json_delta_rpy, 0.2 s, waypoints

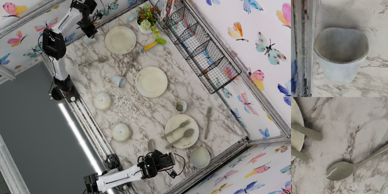R 236 -361 191, 25 0 -97, -90 -36 -23, 29. L 296 506 128, -7 10 -99, 13 -99 -11, 91. Camera 197 -303 1445, 13 20 -97, 84 -54 0

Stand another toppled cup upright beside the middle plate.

{"right": {"position": {"x": 0.6, "y": -0.2, "z": -0.3}, "rotation": {"roll": 0.1, "pitch": -0.1, "yaw": -0.1}}, "left": {"position": {"x": 1.0, "y": 7.5, "z": -35.2}, "rotation": {"roll": -2.3, "pitch": 4.3, "yaw": -2.1}, "grip": 1.00}}
